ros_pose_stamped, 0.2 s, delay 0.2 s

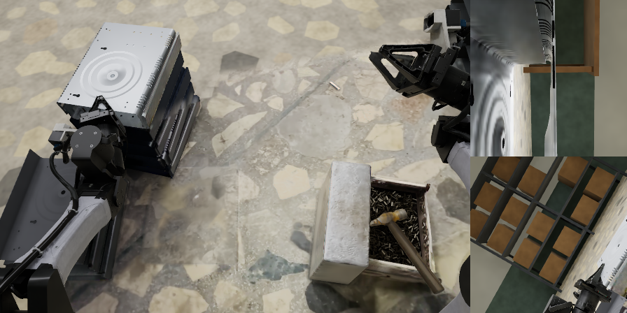R 453 -201 436, 35 90 25, 49 5 -87, 39. L 478 371 290, 94 34 1, -1 0 100, 3. Camera 21 -2 862, 48 9 -87, 5 -100 -8
right_pose: {position: {x: 0.4534, y: -0.2009, z: 0.4360}, orientation: {x: -0.611, y: -0.025, z: -0.318, w: 0.725}}
right_gripper: {position: 0.0393}
left_pose: {position: {x: 0.4781, y: 0.3711, z: 0.2896}, orientation: {x: 0.405, y: 0.577, z: 0.579, w: 0.410}}
left_gripper: {position: 0.0029}

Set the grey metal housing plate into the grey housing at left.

right_pose: {position: {x: 0.4534, y: -0.2009, z: 0.4361}, orientation: {x: -0.612, y: -0.024, z: -0.317, w: 0.724}}
right_gripper: {position: 0.0398}
left_pose: {position: {x: 0.4763, y: 0.3736, z: 0.2851}, orientation: {x: 0.405, y: 0.577, z: 0.586, w: 0.399}}
left_gripper: {position: 0.0000}
